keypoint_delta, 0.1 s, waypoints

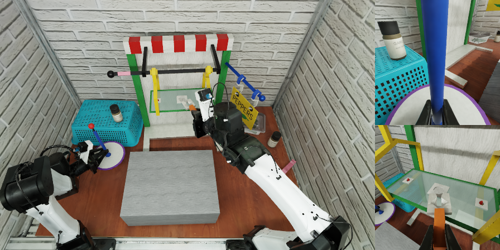R 33 522 472, -47 30 83, 87 0 49, 14. L -359 785 478, 66 12 74, 75 1 -67, 12. Camera 903, 1 78 62, 100 -1 0

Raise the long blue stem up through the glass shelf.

R500501501513498507489498494 L509458536513492482535492470
